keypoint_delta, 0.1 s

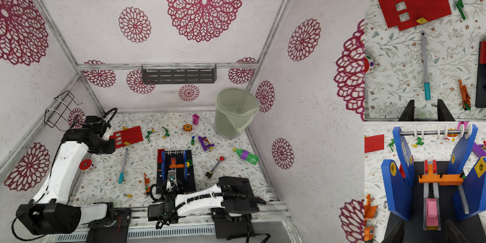R -48 762 249, -8 51 85, 100 3 8, 51. L -363 651 370, 0 95 32, 100 -1 4, 26. Camera 884, 0 76 65, 100 0 0

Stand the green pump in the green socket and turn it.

R521444516492504495501501500 L500500500496500500504500500
